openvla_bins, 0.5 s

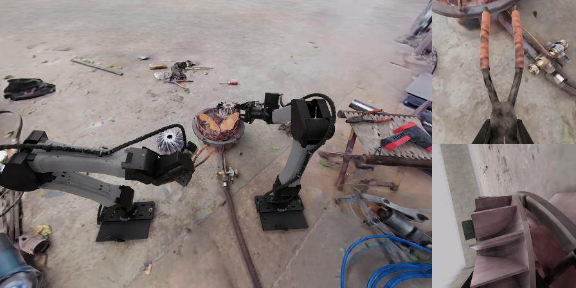R 109 -171 881, -85 -19 49, 16 81 57, 45. L -103 100 667, 36 4 93, 82 45 -34, 25. Camera 715, 3 -65 -76

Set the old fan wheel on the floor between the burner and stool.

128 127 126 125 129 128 82 128 128 128 128 128 128 30
